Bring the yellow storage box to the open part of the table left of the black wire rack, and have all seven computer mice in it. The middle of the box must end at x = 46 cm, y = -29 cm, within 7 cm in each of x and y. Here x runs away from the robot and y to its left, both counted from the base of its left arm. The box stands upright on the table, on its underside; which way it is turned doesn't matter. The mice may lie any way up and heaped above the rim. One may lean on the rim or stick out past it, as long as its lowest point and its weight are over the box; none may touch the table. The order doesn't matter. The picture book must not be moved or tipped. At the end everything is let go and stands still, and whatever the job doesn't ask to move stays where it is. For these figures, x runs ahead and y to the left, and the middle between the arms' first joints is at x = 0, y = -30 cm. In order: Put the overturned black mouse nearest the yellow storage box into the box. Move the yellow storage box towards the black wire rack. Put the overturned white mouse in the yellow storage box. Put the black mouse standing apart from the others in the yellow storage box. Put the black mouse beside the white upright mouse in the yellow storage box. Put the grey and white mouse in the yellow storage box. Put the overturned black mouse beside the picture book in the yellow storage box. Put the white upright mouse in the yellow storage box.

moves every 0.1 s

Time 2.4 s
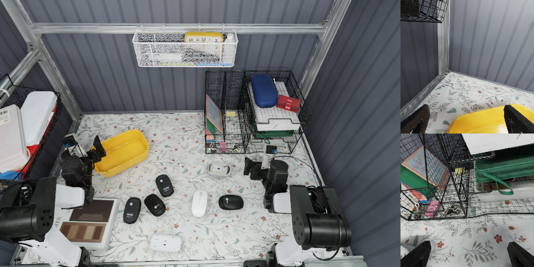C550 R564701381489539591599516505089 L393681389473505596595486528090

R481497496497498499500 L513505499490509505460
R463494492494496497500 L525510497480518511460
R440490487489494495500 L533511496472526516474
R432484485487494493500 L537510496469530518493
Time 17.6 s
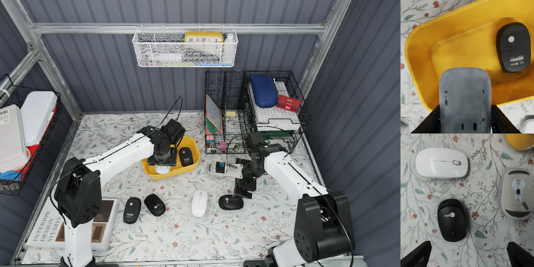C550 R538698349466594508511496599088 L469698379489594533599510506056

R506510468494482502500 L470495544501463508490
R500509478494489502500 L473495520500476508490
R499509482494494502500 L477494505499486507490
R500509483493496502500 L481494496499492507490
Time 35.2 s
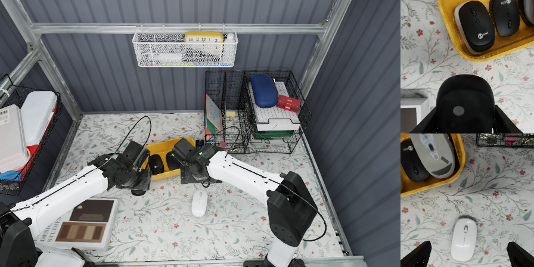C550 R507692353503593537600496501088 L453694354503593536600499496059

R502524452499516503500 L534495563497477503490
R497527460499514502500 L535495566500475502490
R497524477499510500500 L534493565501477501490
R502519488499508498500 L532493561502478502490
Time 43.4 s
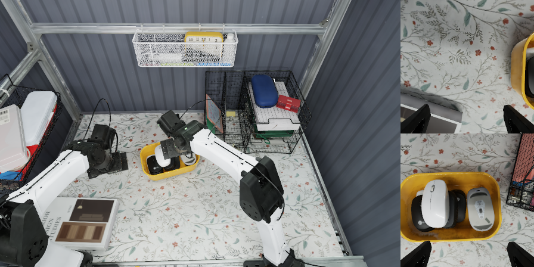C550 R488682381488587548596498527088 L423693364490593535596500529088

R512489495501498502500
R502493497
R502493497
R502493497
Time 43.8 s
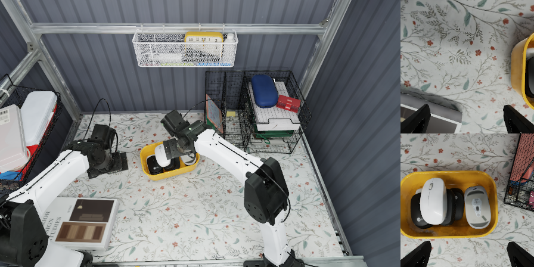C550 R489682380487587548596498529088 L423693364490593535596500529088

R503493497
R503493498
R503493498
R502492499
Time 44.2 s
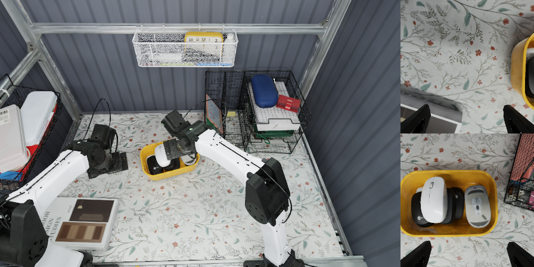C550 R489681379486587548596499529088 L422693364489593535596500529088

R502495500
R501499500
R501502501
R501503500
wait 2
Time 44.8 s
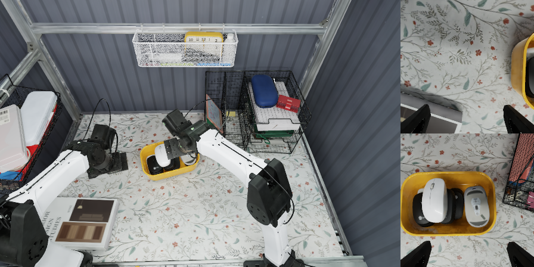C550 R490680379486586549596499529088 L422693364489593535596500529088

hold
hold
hold
hold
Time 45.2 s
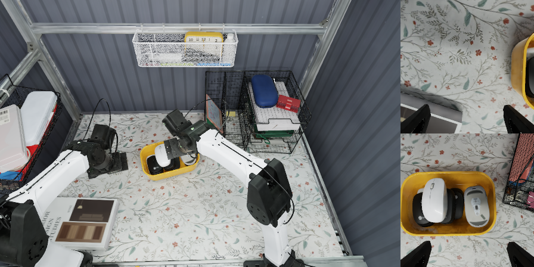C550 R490680379486586549596499529088 L422693364489593535596500529088

hold
hold
hold
hold
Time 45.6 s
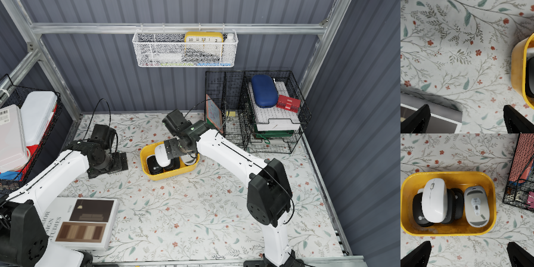C550 R490680379486586549596499529088 L422693364489593535596500529088

hold
hold
hold
hold
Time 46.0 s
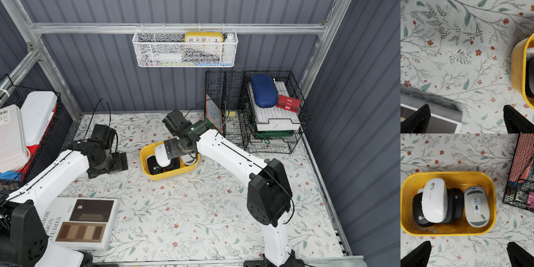C550 R490680379486586549596499529088 L422693364489593535596500529088

done
